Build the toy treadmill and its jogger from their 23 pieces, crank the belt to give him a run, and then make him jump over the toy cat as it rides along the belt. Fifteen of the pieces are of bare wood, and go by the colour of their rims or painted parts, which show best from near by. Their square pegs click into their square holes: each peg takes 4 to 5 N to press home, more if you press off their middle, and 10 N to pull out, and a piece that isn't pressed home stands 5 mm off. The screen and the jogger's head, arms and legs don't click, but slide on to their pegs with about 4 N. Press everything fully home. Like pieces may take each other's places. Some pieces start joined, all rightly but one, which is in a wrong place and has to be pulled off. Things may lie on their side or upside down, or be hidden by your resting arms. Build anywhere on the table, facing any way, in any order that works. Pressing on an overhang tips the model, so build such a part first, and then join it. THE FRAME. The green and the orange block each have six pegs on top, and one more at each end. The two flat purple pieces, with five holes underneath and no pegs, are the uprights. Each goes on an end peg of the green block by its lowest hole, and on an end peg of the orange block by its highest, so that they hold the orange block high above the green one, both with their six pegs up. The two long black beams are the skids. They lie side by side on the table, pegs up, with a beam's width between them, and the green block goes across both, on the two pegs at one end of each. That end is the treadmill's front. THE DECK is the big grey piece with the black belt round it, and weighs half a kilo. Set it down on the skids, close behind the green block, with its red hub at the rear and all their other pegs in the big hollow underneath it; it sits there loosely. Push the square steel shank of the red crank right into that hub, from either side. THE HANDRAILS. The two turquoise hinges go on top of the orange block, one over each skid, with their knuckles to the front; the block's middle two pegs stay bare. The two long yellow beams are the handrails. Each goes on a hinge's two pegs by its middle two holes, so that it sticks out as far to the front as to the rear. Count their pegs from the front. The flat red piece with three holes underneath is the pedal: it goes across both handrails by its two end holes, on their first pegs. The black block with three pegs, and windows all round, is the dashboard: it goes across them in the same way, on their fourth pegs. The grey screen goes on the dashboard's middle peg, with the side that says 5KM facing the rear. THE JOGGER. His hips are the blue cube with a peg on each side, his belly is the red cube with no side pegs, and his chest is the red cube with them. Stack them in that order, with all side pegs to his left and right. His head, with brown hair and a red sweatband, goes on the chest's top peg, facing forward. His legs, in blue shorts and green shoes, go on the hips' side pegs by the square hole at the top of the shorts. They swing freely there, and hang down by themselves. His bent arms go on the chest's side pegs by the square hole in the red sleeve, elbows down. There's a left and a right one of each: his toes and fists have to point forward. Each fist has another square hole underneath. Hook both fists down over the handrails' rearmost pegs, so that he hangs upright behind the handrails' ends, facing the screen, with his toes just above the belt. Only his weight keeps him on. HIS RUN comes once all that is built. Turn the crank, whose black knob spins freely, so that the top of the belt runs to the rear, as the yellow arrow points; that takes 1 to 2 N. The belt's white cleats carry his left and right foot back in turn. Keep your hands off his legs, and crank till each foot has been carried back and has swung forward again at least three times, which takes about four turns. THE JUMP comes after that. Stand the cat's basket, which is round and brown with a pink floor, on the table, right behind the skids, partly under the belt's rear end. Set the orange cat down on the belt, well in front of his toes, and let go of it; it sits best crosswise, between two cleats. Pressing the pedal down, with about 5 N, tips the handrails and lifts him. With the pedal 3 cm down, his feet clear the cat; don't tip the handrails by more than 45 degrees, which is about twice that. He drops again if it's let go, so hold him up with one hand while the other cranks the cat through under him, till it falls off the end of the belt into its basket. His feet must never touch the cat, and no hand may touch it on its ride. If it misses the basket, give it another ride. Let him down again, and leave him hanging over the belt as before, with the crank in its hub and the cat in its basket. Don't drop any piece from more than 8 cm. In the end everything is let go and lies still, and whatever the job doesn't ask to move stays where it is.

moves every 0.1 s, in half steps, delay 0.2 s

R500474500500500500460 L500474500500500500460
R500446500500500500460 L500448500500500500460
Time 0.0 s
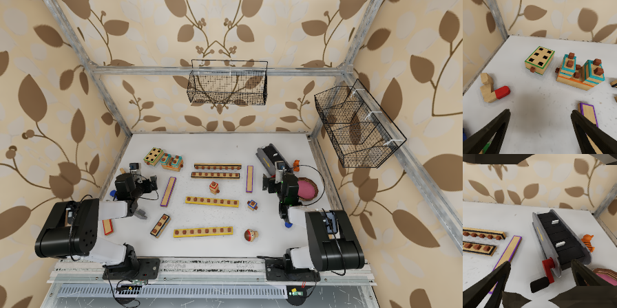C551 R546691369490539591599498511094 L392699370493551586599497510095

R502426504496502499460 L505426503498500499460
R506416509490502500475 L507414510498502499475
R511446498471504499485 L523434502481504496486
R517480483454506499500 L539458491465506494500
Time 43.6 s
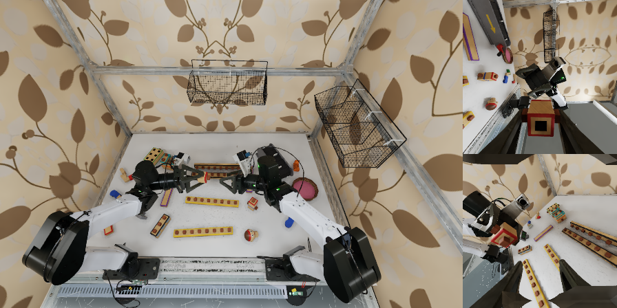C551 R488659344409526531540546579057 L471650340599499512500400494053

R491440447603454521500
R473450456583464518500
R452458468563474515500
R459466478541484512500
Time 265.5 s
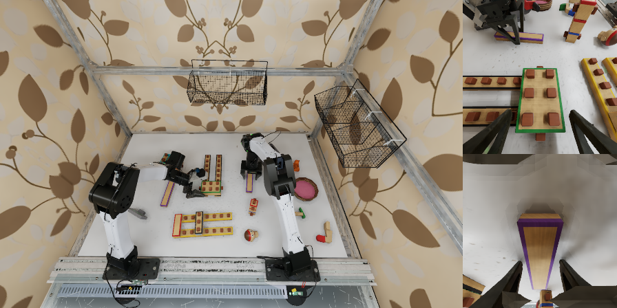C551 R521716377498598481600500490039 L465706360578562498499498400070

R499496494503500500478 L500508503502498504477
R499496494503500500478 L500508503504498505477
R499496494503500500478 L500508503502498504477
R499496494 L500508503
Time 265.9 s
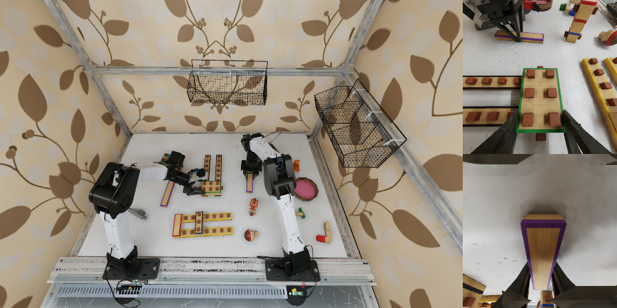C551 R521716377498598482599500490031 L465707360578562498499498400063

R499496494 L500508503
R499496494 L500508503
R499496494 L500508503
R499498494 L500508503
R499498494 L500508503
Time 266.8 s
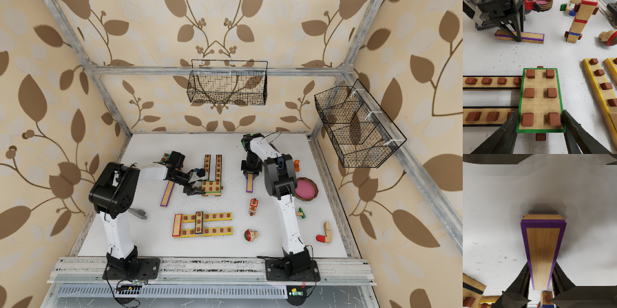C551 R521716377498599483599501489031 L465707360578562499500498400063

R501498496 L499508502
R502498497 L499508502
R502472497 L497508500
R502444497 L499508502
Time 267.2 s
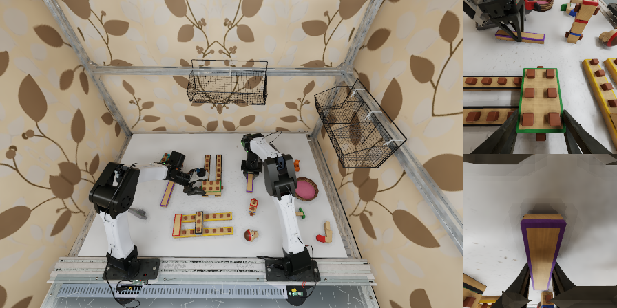C551 R521716377498599484599501489031 L465707360578562499500498400063

R500394497500498500490 L499508502
R499350502506500502490 L497508500
R487362501511490515490 L497508500
R479398488510482527490 L499508502
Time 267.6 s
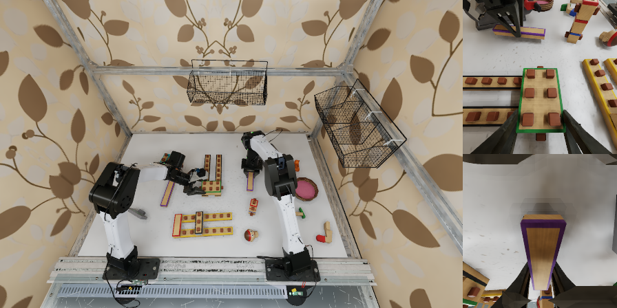C551 R521707379498599485599501489031 L465707360578562499500498400063

R461432482513466544490 L499508502
R443452491519454560490 L497508500
R432456506529446570490 L499508502
R424450520540442575490 L497508500
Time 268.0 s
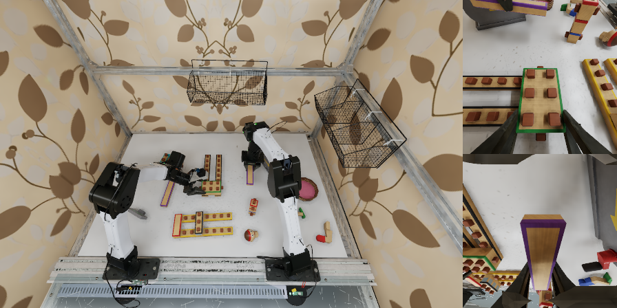C551 R518696376486598488599514500031 L465707360578562499500498400063

R423440521550438578490 L499508502
R422432520558438578490 L499508502
R427424517563438577490 L499508502
R430418516569438576490 L499508502
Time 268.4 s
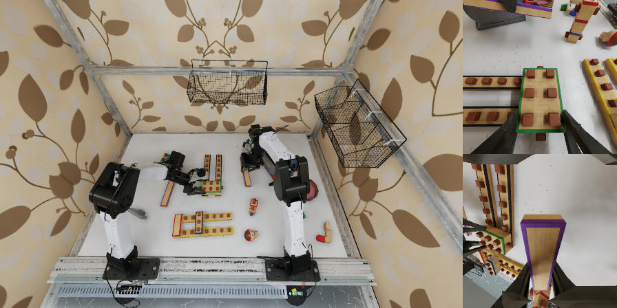C551 R512696375462592492589539523031 L465707360578562499500498400063

R437414509573440574490 L499508502
R440410504577440572490 L497508500
R448406497581442570490 L497508500
R453404494585444570490 L497508500
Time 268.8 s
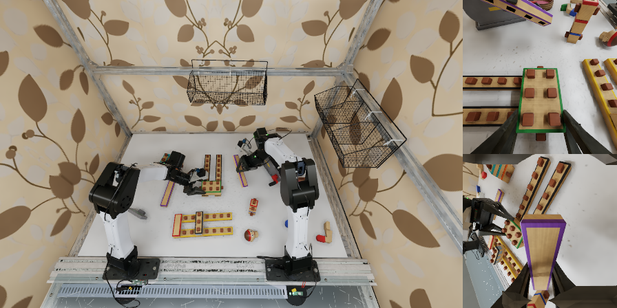C551 R504691373434575499561555557031 L465707360578562499500498400063

R463406483586446569490 L497508500
R469408478589448568490 L497508500
R475418470590452567490 L497508500
R479426463591454565490 L497508500
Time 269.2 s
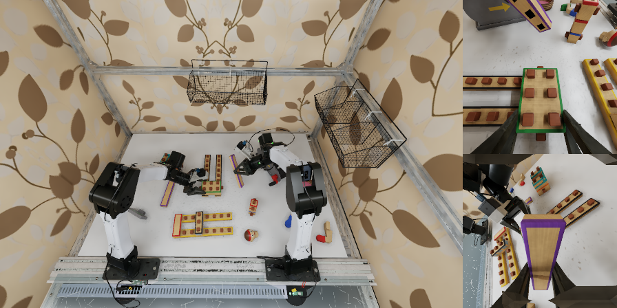C551 R501686370418557502535547581031 L465707360578562499500498400063

R484452464581462558490 L497508500
R486474471574468551490 L497508500
R481494479561474541490 L497508500
R475502487552480534490 L497508500
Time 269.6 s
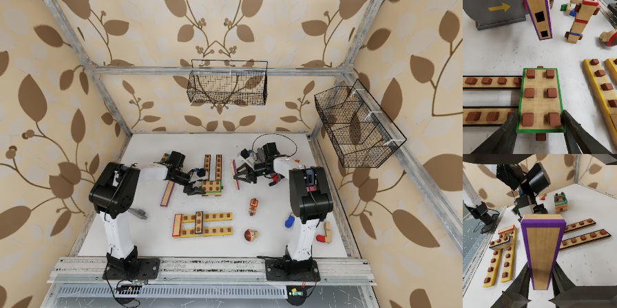C551 R499686362406533501509523597031 L465707360578562499500498400063

R457514499539484528490 L497508500
R445532505527488521490 L497508500
R450518504517488517490 L497508500
R467494506515490513490 L497508500
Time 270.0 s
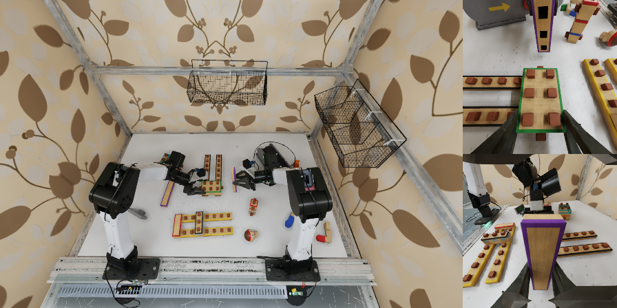C551 R496693360403524502504507600031 L465707360578562499500498400063

R485476511515494513490 L497508500
R490476507512494511490 L497508500
R490480503509492509490 L497508500
R491484499504492508490 L497508500
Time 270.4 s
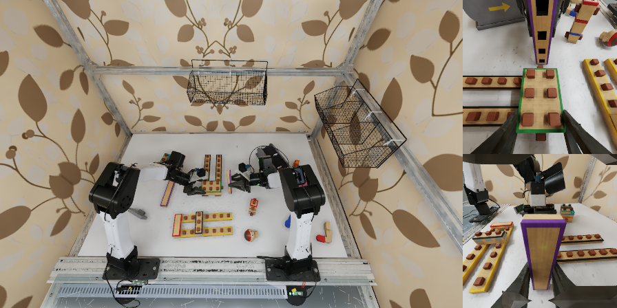C551 R493695361402522502503503600031 L465707360578562499500498400063

R492484497504492508490 L497508500
R491484499504492508490 L497508500
R492484497504492508490 L497508500
R492484497504492508490 L497508500
R492484497504492508490 L497508500
R492484497504492508490 L497508500
R491484499504492508490 L497508500
R492486497504492508490 L497508500
R493488500504494505490 L497508500
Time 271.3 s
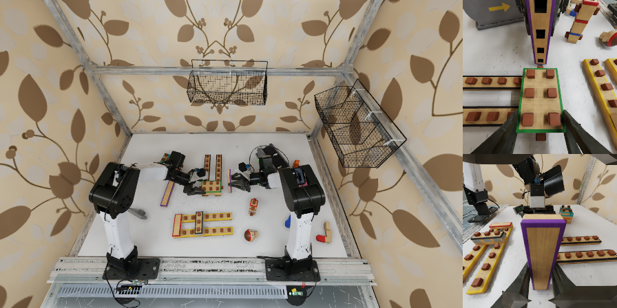C551 R492694361402521502502502600031 L465707360578562499500498400063

R493490500504494505490 L497508500
R493492500502494504490 L497508500
R493492500502494504490 L497508500
R493492500502494504490 L497508500
R493492500502494504490 L497508500
R493492500502494504490 L497508500
R496494499 L497508500
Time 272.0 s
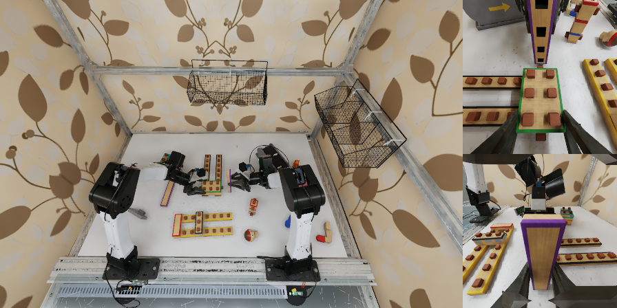C551 R492693361402520501501501600031 L465707360578562499500498400063

R497498498 L497508500
R497500498 L497508500
R496500499 L497508500
R496500499 L497508500
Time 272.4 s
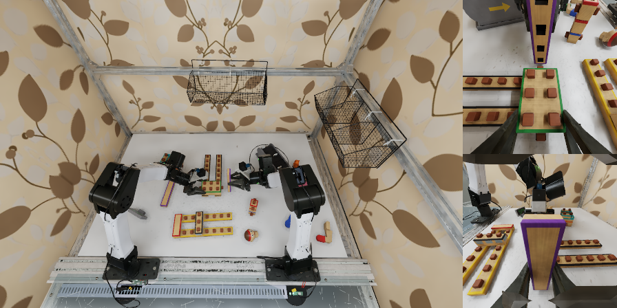C551 R492693361402519500500501600031 L465707360578562499500498400063

R490498500 L497510500
R484498498 L497510500
R478496499 L497512500
R477498501 L497512500
R478500504 L497514500
R484502506 L497514500
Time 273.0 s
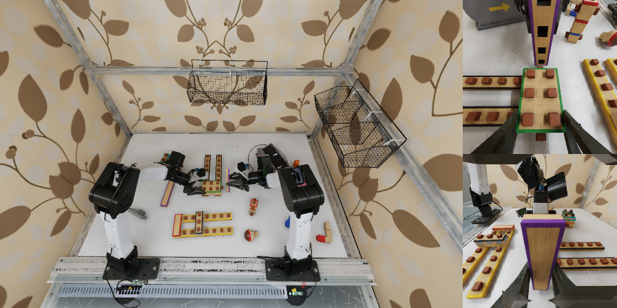C551 R490692360402518498498501600031 L465707360578562499500498400063

R489504505 L497514500
R495504507 L497514500
R497506508 L497514500
R497508505 L497514500
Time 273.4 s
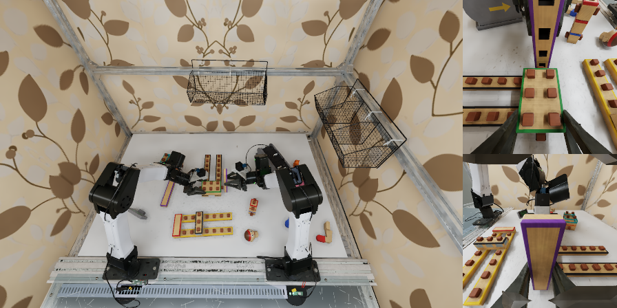C551 R488691360402517497498501600031 L465707360578562499500498400063

R497508505 L497514500
R497508505 L497514500
R497508505 L497514500
R497510505 L497514500
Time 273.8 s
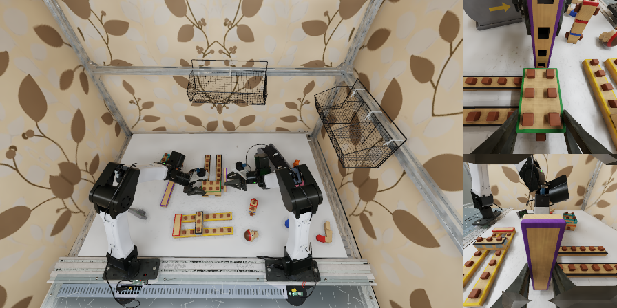C551 R488691360401517498498500600031 L465707361578562499500498400063

R499508504 L497514500
R499506504 L497514500
R499506504 L497514500
R499506504 L497514500
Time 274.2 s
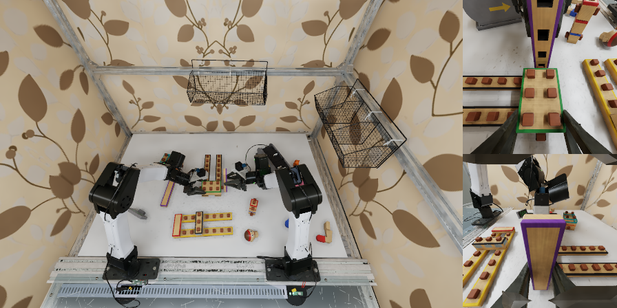C551 R488692360402518498498501600031 L465707361578562499500498400063

R499506504 L497514500
R499506504 L497514500
R499506504 L497514500
R500504503 L497514500
L497514500
L497514500
L497514500
R496498502 L497514500
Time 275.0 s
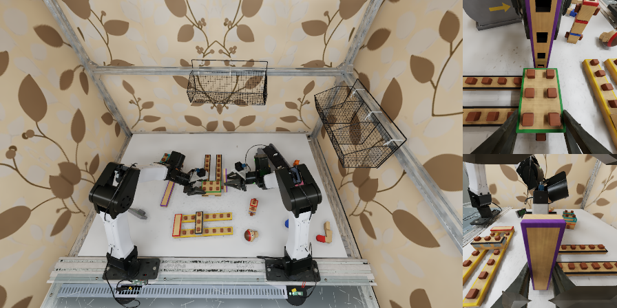C551 R488693361402518499499501600031 L465707361578562499500498400063

R494498501 L497514500
R494498501 L497514500
R496500502 L497514500
R497500500 L497514500
L497514500
L497514500
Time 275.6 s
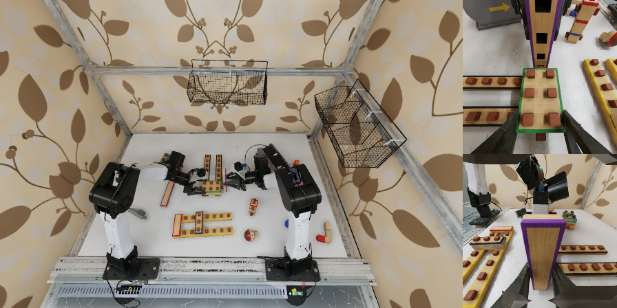C551 R487692361402518499499500600031 L465707361578562499500498400063

L497514500
L497514500
L497514500
R497500500 L497514500
R496500499 L497514500
L497514500
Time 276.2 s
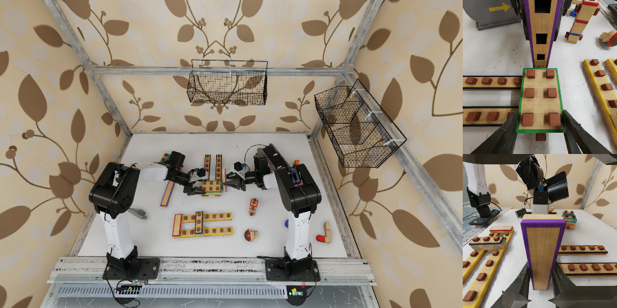C551 R487692361402518499499500600031 L465707361578562499500498400063

L497514500
L497514500
L497514500
L497514500
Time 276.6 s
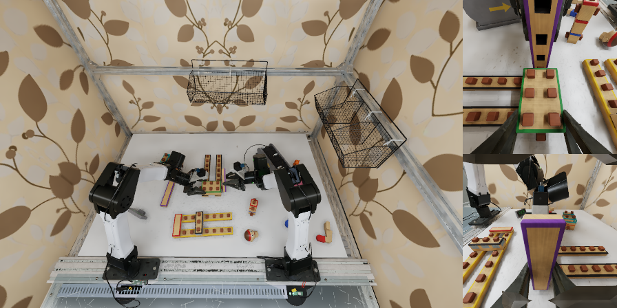C551 R486692361402518499499500600031 L465707361578562499500498400063

L497514500
L497514500
L497514500
R492496494502496501490 L496522495500500507490
R482490487503492502490 L498532489499500512490
R474486481505490503490 L497540483497500515490
R469482478505486506490 L499550477494502515490
R464476472504482508490 L498558472492502519490
R460472467505480511490 L497566466491502523490
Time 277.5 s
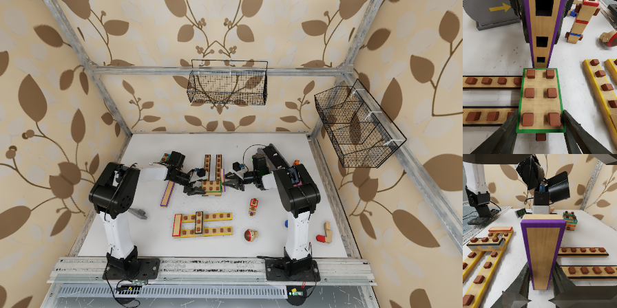C551 R485692361402519499499499600031 L465707361578562499500498400063

R462472468505480511490 L497566466491502523490
R464472467506480512490 L497566466491504523490
R467472467507480510490 L496566468489504522490
R467472467507478510490 L496566468489504522490
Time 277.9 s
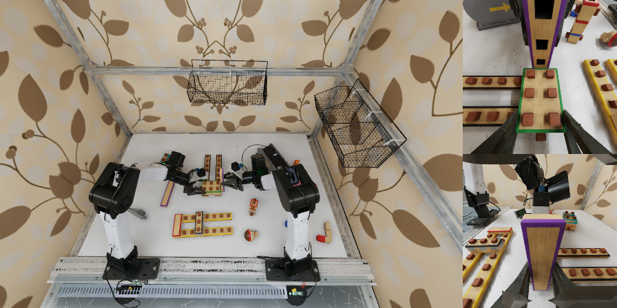C551 R484692361402519499499499600031 L465707361578562499501498400063

R467472467507478510490 L497566466491504523490
R471476472506482509490 L489570467490502525490
R476480475504484508490 L483574468489500526490
R480482480504486505490 L479578468487498528490
R483486483504488505490 L474580467487498532490
R486488485502492504490 L469584468486496534490
R488492489500494503490 L463586469484496536490
R490492490500494503490 L462588468484494536490
R490492490500494503490 L463588469484494536490
R490492490500494503490 L463588469486494537490
R490492490500494503490 L463588469484494536490
R490492490500494503490 L462588468484494536490
R490492490500494503490 L463588469484494536490
R490492490500494503490 L463588469484494536490
R491492491500494503490 L463588469484494536490
R491492491500494503490 L463588469484494536490
R493494493 L470570474489496529490
R495496494500496503490 L476556478491496523490
R496496495 L482546484492498519490
R496496495 L482544484492498519490
R496496495500498500490 L485536487494498515490
R498498496 L488530489496498512490
R498498496 L490524490496498509490
R500498497 L493520493497498508490
L493514495498500506490
R500500497 L497510498499500504490
R501500498 L498504499499500502490
L498504499
R501500498500500500518 L498504499500500503518
R501500498500500500518 L498504499500500503518
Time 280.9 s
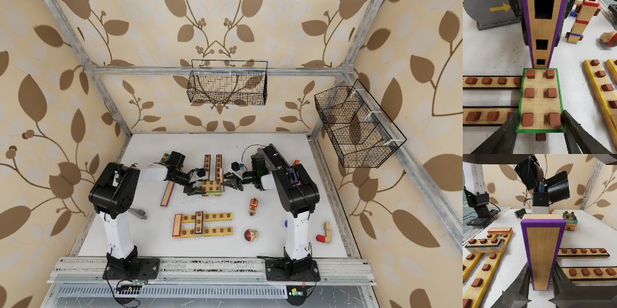C551 R484692361402518499499499600031 L465707361578562499501498400063

R501500498500500500515 L498504499499500502515
R508500503
R513502506 L500494500
R513502506 L500492500
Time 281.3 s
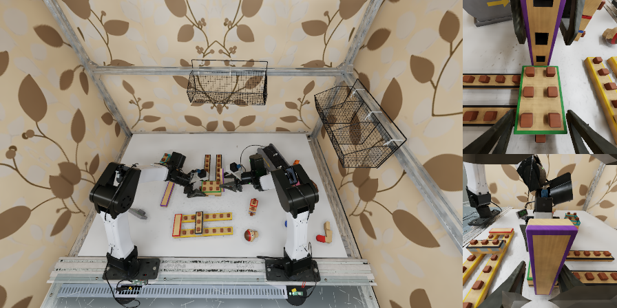C551 R482692360402518497497499600048 L465708360577564500501498400080

R513502506 L500492500
R513502506 L500492500
R513502506 L500492500
R513502506 L500492500
R511502505 L500492500
R508502503 L500492500
R506502502 L501492498
R504502501 L503492500
R506502502 L503492500
R504502501 L503492500
R504502501 L503492500
R504502501 L503492500
R506502502 L503492500
R506502502 L502492501
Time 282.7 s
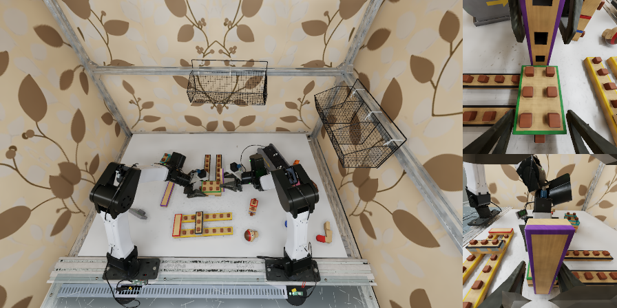C551 R483692360402518498498499600048 L465708360577564499501498400080

R504502501 L502494501
R504502501 L503494502
R503502500 L503494502
R503502500 L502494501
R503502500 L502494501
R504502501 L503494502
R503502500 L502494501
L503492502
R503502500 L503494502
L503492502
L503494502
R527496500 L482476502
R550492502 L462460502
R563486501 L448446507499496502500
R562474500 L445432515497490505500
R540456506507498493500 L459430520489480512500
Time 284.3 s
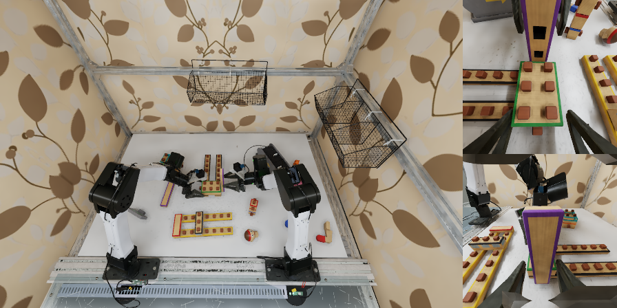C551 R490694361402519500500503600048 L461708360576565498502494400080

R526444516509498487500 L468438521480470520500
R516436516508500479500 L469452520473460527500
R518438513505502472500 L464460519470454532500
R522442501501502464500 L461458517468450534500
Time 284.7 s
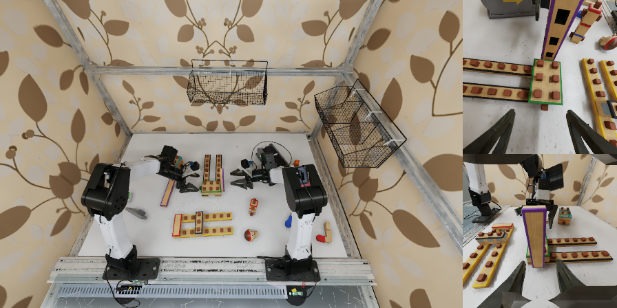C551 R495688364403523500500500600048 L456700364572569501514487402080

R526442491499502460500 L460456518470446535500
R525446476497498459500 L457452516473442535500
R524448463496496458500 L456450513474442533500
R498478464496496468500 L457448509477440533500
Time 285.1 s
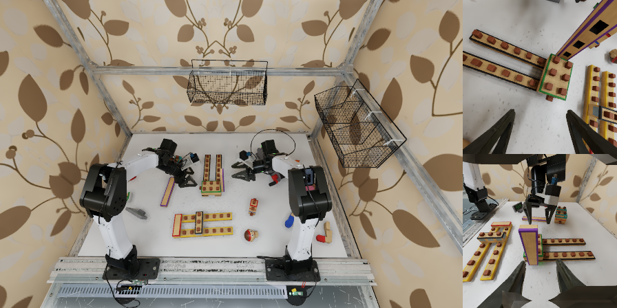C551 R498679366407537501501498600048 L451696367560580505539476411080

R472504470496496478500 L456446510480440532500
R470514476498498486509 L454446509482438532512
R479510485499498492509 L451446510485436531512
R495498497502502494505 L451448510490436532507
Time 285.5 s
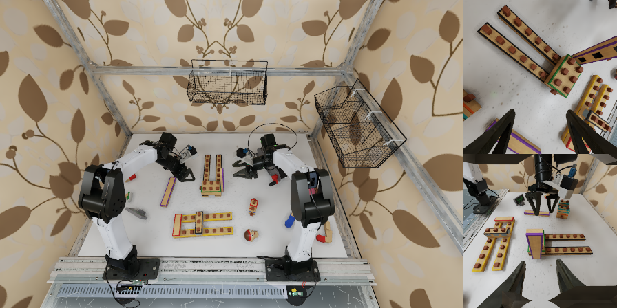C551 R496678362412548498498500600052 L446691370547588508564472429086

R499490502503502495500 L449450510492434531500
R499490502 L449454513495434531500
R498490499 L447456516498432530500
R498490499 L447460519502432528500
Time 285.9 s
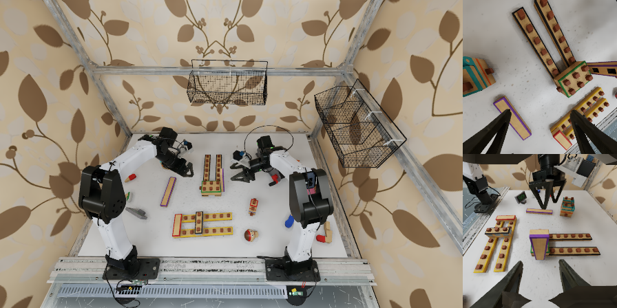C551 R496679362413549498498501600056 L441688372531594512585478453092

R498488499 L448464522502432528500
R498488499 L448472524505432528500
R498488499 L449478527507430527500
R498488499 L449494530507430527500
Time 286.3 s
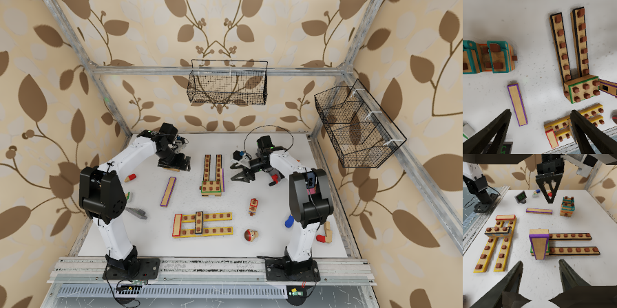C551 R496679362413549498498501600056 L436683375516597518597487481092

R498488499 L448502532507430527500
R498488499 L449504537512430528500
R497488498 L449502540515430528500
R497488498 L451502541520432527500
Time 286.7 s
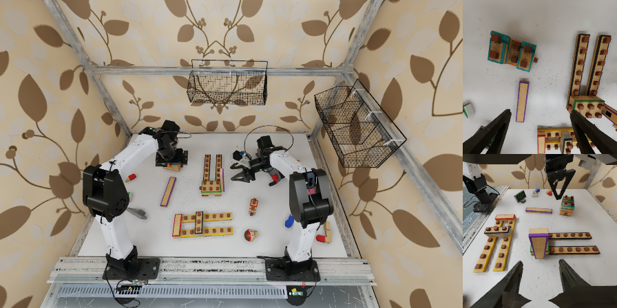C551 R496679362413550499499501600056 L431684379500597522599497512092

R496492499 L451504544523432526500
R497496500 L455510546527432527500
R497496500 L456512555530432526500
R496496499 L458512556536434526500
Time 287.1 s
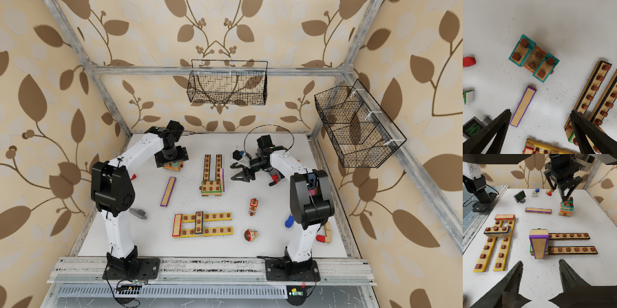C551 R496678362414550499499500600056 L426687384483595525591505542092

R497496500 L458508556539436525500
R496496499 L459506554543436526500
R496496499 L461502555546438525500
R497496500 L462502554549440525500
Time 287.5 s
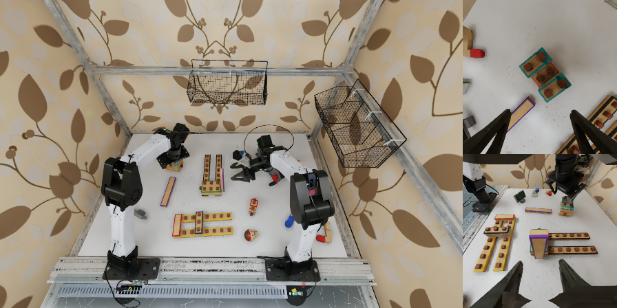C551 R496678362414550499499500600056 L422693390467590527574507567092

R497496500 L461500551551440524500
R497496500 L462498549554442524500
R497496500 L465496546555444522500
R497496500 L470488535543458519500
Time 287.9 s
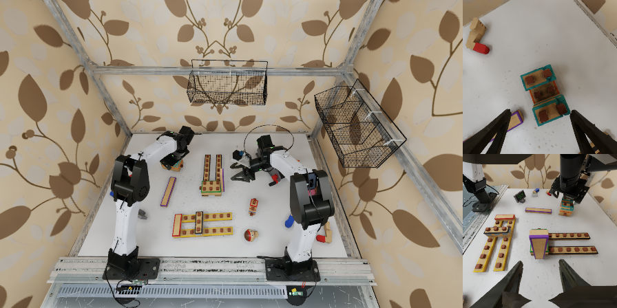C551 R496678362414550499499500600056 L419697396452582532553498585092

R497496500 L477478523532472518500
R497496500 L481472516521484515500
R497496500 L485472511517490514500
L486476510512494514500
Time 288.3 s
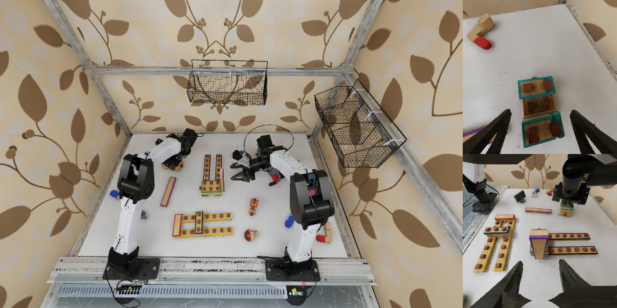C551 R496678362414550499499500600056 L417699399445576534540488591092

L487478508511496513500
L488480506508496513500
L487480505508496513500
L488480504508496513500
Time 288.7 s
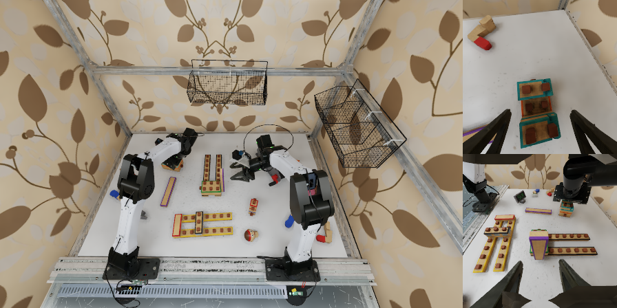C551 R496678362414550499499500600056 L417698400444575535538486591092

L487480505508496513500
L487480505508498513500
L488480504505498513500
L488480504505498513500
L486482502505498513500
L488480504505498513500
L488480504505498513500
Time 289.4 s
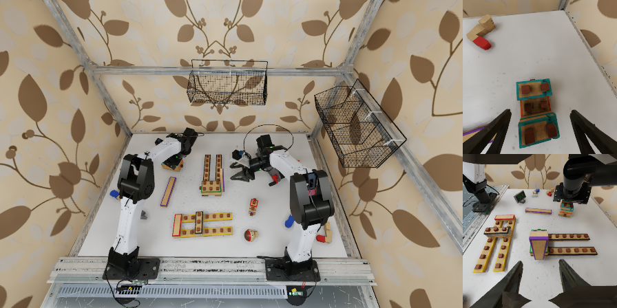C551 R496678362414550499499500600056 L417698400444575536538485591092

L488482504505496513500
L488480504506496512500
L488480504505498513500
L486484502505498513500
L486484502505498513500
L486484502505498513500
L486484500505498513500
L486484500505498513500
L488486499504498512500
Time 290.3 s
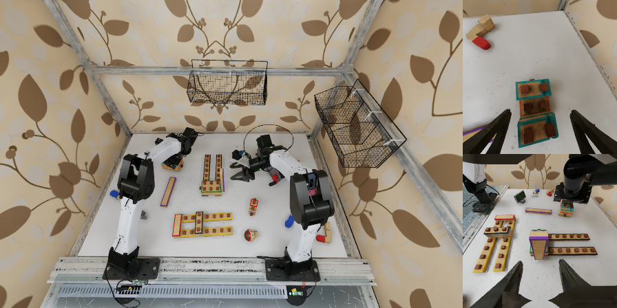C551 R496678362414550499499500600056 L417698401444574536538484591092

L488486499504498512500
L488486499502498511500
R481510496 L488498499500496510500
R463520493499498502500 L488508499497494510500
